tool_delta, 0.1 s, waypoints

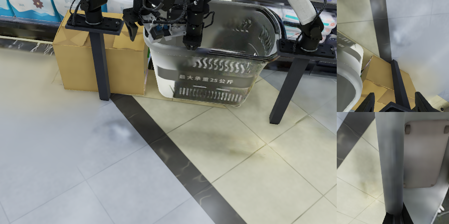R 124 826 1012, 0 100 8, 16 -8 98, 6. L -64 685 902, -9 99 -4, -84 -10 -53, 52. Camera 1203, 3 76 64, 100 -4 0

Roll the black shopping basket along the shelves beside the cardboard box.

R497499504499499498541 L500500500501500500501
